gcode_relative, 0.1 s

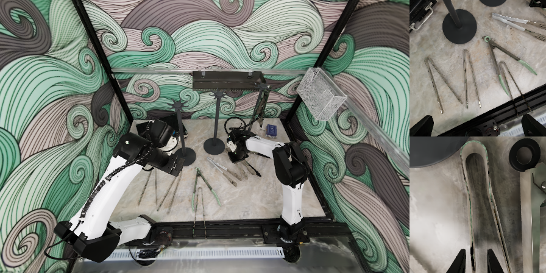R 385 -124 24, 19 7 -98, 37 -93 1, 23. L 199 199 298, 36 -16 -92, -41 -91 0, 94. Camera -147 74 865, 65 -2 -76, -2 -100 1

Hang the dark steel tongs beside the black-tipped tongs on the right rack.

T1 G91 G1 X0.2 Y0.1 Z-2.6 A0.0 B0.0 C0.0 S22.8
